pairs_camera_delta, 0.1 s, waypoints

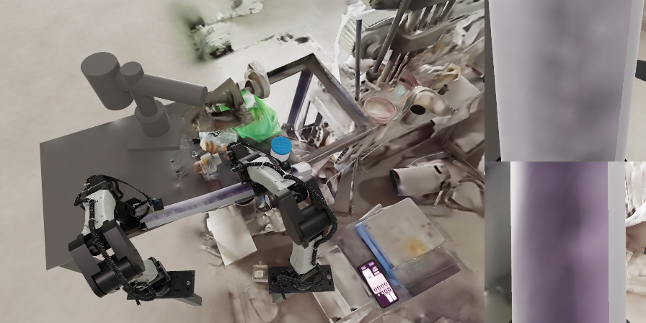R 86 76 1016, 35 21 91, 34 88 -33, 56. L -336 206 945, 25 43 87, 33 80 -50, 54. Camera 967, -1 -50 -86

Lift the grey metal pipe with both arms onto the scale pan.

R: position x=+2 y=+0 z=-1 rotation rx=+0.3 ry=+0.3 rz=-0.4 grip=-41 | L: position x=+0 y=-1 z=+1 rotation rx=+0.5 ry=-0.1 rz=-0.6 grip=-40
